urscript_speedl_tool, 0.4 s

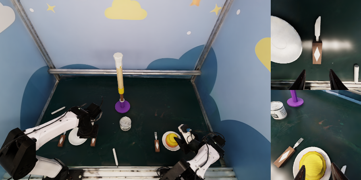R 260 772 308, -45 56 69, 81 -7 58, 45. L -237 807 316, 0 100 -1, 100 0 1, 46. Camera 885, 2 77 64, 100 -2 0

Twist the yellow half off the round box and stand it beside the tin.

speedl(in_tool([0.001, 0.001, 0.001, 0.00, 0.00, 0.00]), a=5) # right
rq_move(137) # right
speedl(in_tool([0.000, 0.000, 0.000, 0.00, 0.00, 0.00]), a=5) # left
rq_move(136) # left
